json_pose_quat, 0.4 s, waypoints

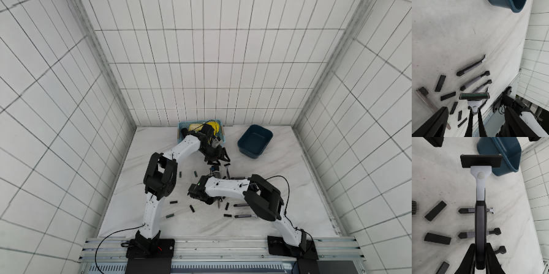R 271 -55 80, 61 -59 -53, -12 -73 67, 12. L 366 -27 130, -13 -70 -70, -14 -69 71, 62. Camera -118 61 892, 65 0 -76, 0 -100 -1
{"right": {"position": [0.271, -0.055, 0.080], "rotation": [0.360, 0.873, 0.062, 0.322], "gripper": 0.012}, "left": {"position": [0.366, -0.027, 0.130], "rotation": [0.385, 0.918, -0.091, -0.033], "gripper": 0.062}}

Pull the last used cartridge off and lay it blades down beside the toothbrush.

{"right": {"position": [0.271, -0.055, 0.079], "gripper": 0.000}, "left": {"position": [0.363, -0.044, 0.109], "rotation": [0.375, 0.921, -0.091, -0.053]}}
